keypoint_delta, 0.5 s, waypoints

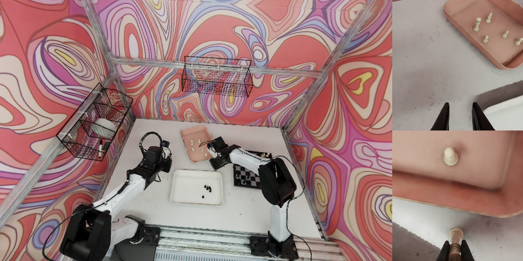R 136 849 466, -16 95 27, 87 1 50, 12. L -133 748 440, 24 66 71, 95 0 -32, 22. Camera 882, 2 76 65, 100 -3 0

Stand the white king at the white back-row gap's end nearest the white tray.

R507444502502499505494499500 L499500501506499497498500501
